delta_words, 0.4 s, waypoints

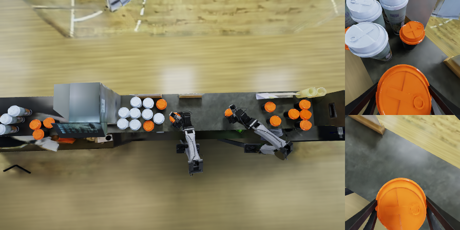R 490 1254 110, -25 88 41, 85 -1 52, 87. L 22 1263 76, -53 76 38, 59 1 81, 87. Camera 1398, 0 100 8, 100 0 0

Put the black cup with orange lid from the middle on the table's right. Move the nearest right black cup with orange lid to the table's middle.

R right 132 up 48 away 2 cw 16 close 2 L right 118 up 11 away 8 tipnear 1 cw 17 close 2
